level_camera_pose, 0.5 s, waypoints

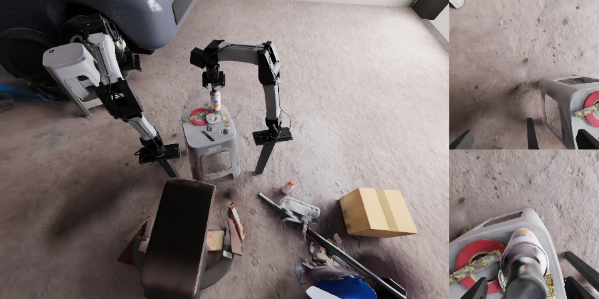R -59 644 792, 1 94 34, 100 -1 1, 71. L -441 502 731, -9 88 46, 98 0 18, 94. Camera 820, -1 86 52, 100 1 0
R485661448501594534600499501071 L390625433491588546598500518094

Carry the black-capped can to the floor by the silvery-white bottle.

R485663448500594533600499501000
